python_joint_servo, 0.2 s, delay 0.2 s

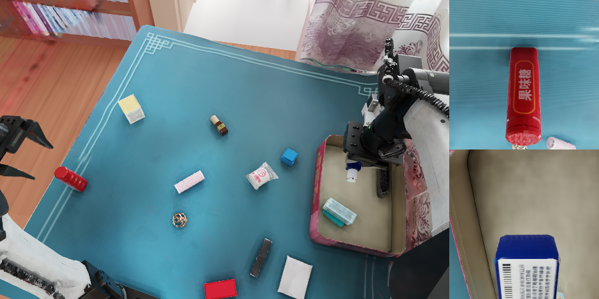R joints 8 123 111 -79 -1 7, 410 -171 118, 0 1 -100, 2 -100 -1, 26. L joints 55 113 97 -92 13 -34, 204 456 131, 2 -37 -93, 100 2 1, 67. Camera 94 18 699, 40 13 -91, 30 -95 0
right.servo_j([0.136, 2.138, 1.942, -1.374, -0.011, 0.118])
right.gripper.move(0.026)
left.servo_j([0.961, 1.969, 1.686, -1.599, 0.229, -0.591])
left.gripper.move(0.067)

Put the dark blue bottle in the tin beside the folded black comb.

right.servo_j([0.079, 2.223, 2.077, -1.429, -0.002, 0.007])
right.gripper.move(0.020)
left.gripper.move(0.068)
